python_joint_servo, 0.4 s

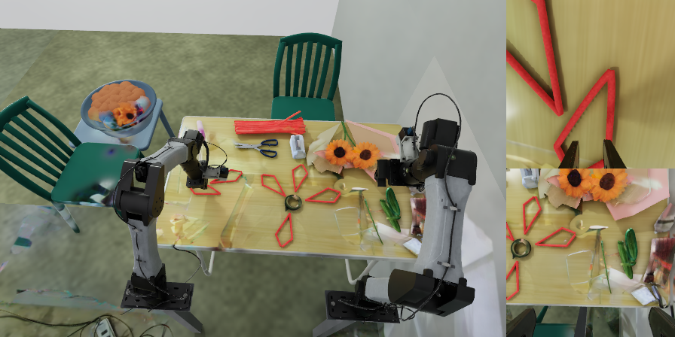R joints -12 77 97 -84 -6 -12, 273 -353 317, 46 1 -89, 1 -100 0, 92. L joints -9 117 83 -51 10 78, 388 219 43, 6 -19 -98, -100 -6 -5, 21. Camera -185 1 985, 57 3 -82, 5 -100 -1
right.servo_j([-0.218, 1.337, 1.702, -1.468, -0.108, -0.210])
right.gripper.move(0.092)
left.servo_j([-0.157, 2.036, 1.450, -0.896, 0.177, 1.356])
left.gripper.move(0.021)

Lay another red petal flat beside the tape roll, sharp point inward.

left.servo_j([-0.161, 2.007, 1.421, -0.892, 0.168, 1.357])
left.gripper.move(0.022)
